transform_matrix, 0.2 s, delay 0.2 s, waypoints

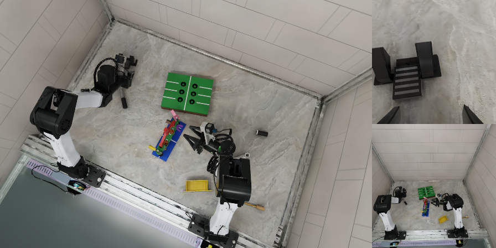R 329 -57 87, 16 99 -5, -91 17 37, 48. L 498 339 37, 83 6 -55, 5 -100 -3, 59. Camera 128 -128 1012, 24 10 -97, 40 -92 0
right matrix: -0.370 -0.915 0.161 0.329 0.017 0.166 0.986 -0.057 -0.929 0.368 -0.046 0.087; gripper: 0.048
left matrix: 0.550 0.055 0.834 0.498 0.003 -0.998 0.064 0.339 0.835 -0.033 -0.549 0.037; gripper: 0.059

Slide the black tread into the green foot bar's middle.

right matrix: -0.375 -0.914 0.157 0.329 0.012 0.164 0.986 -0.056 -0.927 0.372 -0.050 0.086
left matrix: 0.490 0.177 0.853 0.495 0.090 -0.984 0.152 0.364 0.867 0.002 -0.499 0.037; gripper: 0.060
